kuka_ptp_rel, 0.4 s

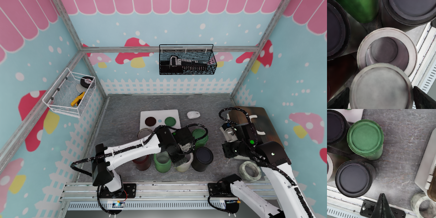R joints 17 47 69 -83 0 0, 156 -254 240, 46 14 -88, 30 -96 0, 0. L joints -68 94 89 -69 -1 -1, 140 -24 178, 11 -25 -96, -92 -40 0, 87. Camera -115 47 878, 63 0 -78, -1 -100 0

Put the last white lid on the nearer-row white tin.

L: PTP_REL {A1 -0.63, A2 3.01, A3 3.55, A4 -0.57, A5 -0.04, A6 -0.06}
L: GRIP(86.2)
